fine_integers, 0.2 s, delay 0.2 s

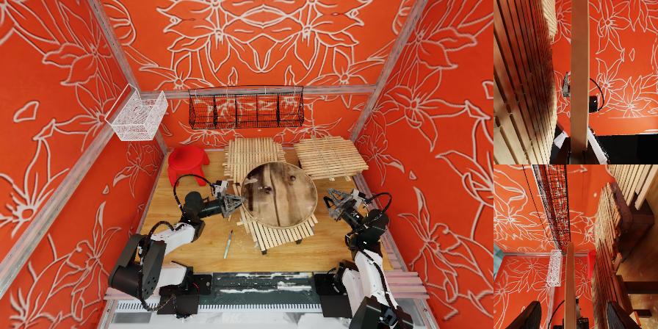R 268 -266 226, 84 54 1, 1 0 -100, 57. L 250 75 226, 25 -97 2, -4 1 100, 9. Camera -159 35 909, 66 2 -75, 0 -100 -3
26762,-26552,22601,-14247,7715,-7897,5703,25036,7546,22599,15438,1721,2267,934

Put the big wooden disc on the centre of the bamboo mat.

26723,-26261,23064,-14285,7489,-7874,5594,25660,6938,23114,15527,2004,2227,0
